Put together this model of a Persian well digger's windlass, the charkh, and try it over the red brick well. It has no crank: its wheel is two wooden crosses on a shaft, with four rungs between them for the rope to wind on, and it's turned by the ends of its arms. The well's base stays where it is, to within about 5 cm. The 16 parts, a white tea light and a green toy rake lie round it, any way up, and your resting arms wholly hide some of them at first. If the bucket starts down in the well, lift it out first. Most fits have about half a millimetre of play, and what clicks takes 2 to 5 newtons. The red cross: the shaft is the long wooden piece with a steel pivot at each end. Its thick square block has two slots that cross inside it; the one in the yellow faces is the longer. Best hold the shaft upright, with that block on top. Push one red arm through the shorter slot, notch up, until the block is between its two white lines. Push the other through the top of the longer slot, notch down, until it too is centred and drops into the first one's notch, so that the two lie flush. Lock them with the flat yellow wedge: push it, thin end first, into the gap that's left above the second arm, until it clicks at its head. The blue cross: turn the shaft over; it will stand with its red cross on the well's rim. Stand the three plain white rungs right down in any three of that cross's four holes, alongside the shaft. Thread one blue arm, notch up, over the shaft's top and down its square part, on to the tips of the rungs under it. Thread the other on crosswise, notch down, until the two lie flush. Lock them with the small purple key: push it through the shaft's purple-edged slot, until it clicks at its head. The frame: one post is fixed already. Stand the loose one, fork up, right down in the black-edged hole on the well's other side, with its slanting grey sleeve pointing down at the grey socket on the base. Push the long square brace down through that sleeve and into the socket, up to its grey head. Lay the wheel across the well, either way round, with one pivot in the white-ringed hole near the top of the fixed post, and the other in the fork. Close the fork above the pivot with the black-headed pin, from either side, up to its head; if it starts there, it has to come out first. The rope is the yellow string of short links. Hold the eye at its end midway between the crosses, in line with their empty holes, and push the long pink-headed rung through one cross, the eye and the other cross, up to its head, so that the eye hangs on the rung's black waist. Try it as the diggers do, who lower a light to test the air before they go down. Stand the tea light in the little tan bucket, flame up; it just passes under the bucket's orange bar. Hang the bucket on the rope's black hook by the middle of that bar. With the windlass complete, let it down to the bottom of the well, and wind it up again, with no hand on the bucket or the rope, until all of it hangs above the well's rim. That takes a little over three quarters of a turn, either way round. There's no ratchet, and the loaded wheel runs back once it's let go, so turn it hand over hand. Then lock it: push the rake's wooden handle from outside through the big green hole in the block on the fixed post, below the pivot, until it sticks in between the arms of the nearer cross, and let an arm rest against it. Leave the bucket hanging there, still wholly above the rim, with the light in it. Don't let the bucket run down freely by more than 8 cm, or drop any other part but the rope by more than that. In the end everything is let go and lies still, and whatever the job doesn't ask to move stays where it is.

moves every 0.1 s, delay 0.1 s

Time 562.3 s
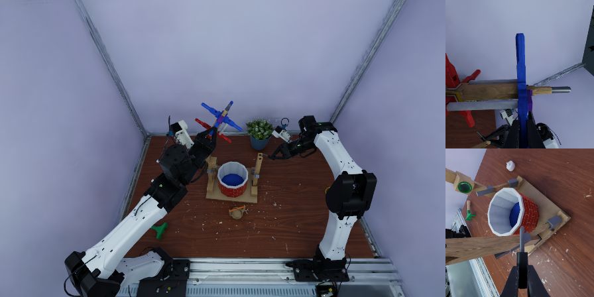C551 R552673376427568507561560553012 L492611362544491589540413471010

L502513508502482526491
L508521509501483528491
L511524509500484529491
L516525506501485529491
L519525505502486529491
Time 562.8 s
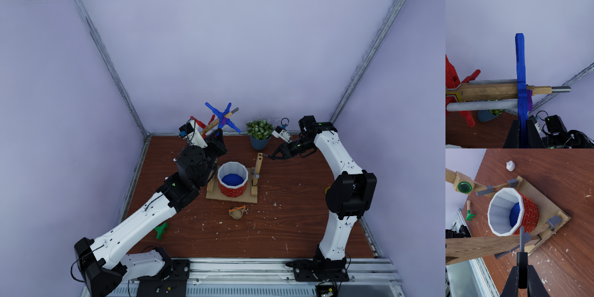C551 R552673376427568507561560553012 L497616364530497595568430476010

L523526502503487527491
L524526501503488526491
L516519500502490520491
L516521498502491518491
L518524496502492517491
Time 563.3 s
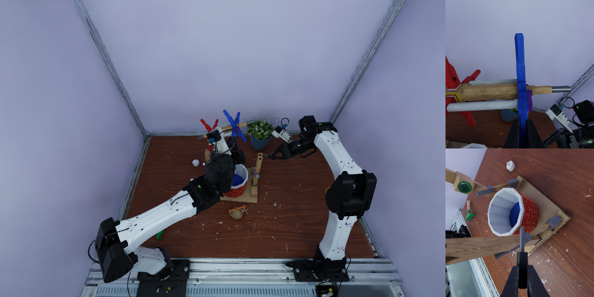C551 R552673376427568507561560553012 L508626364520501598587454482010

L522528494502493518491
L526536492501494519491
L525542491500494519491
L523543490500495518491
L520542489500495516491
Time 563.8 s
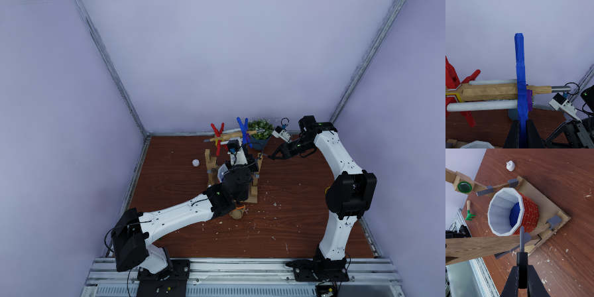C551 R552673376427568507561560553012 L519634360515499599594469485010

L516538490500496514491
L511531492500496512491
L508528493500497510491
L506527494499497509491
L505528495499498509491
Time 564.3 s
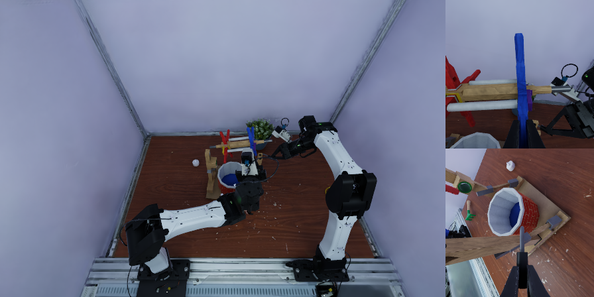C551 R552673376427568507561560553012 L526642357512497599596477487010

L504526496498498509491
L503527497497499509491
L503526498497500510491
L504528498496500510491
L505531498496500511491
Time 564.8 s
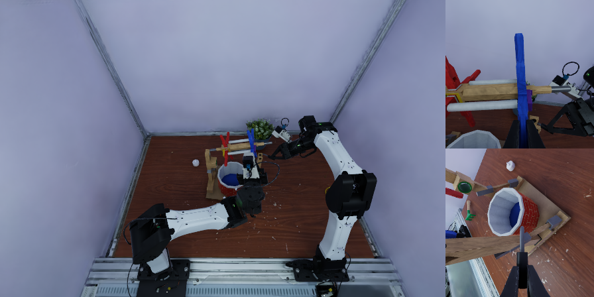C551 R552673376427568507561560553012 L526644356510495599597477489010

L506532497496501511491
L505531497496501511491
L504527498496501511491
L503524498496500510491
L503522498496500510491
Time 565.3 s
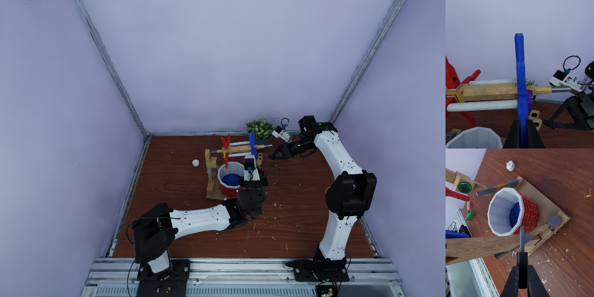C551 R552673376427568507561560553012 L527647355510496599597478489010

L503522498496500510491
L503522499497501510491
L503522499497501510491
L503521499497501510491
L503515499497501507491
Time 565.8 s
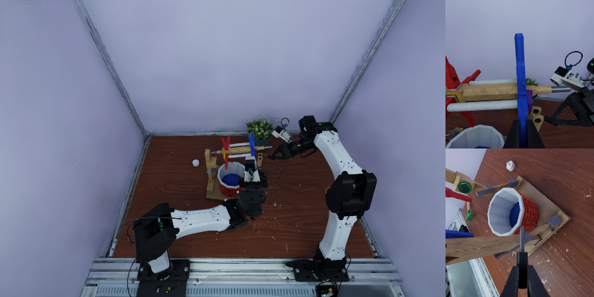C551 R552673376427568507561560553012 L527650355510497599598482490010

L501508499498501505491
L500504500
hold
hold
L499498500
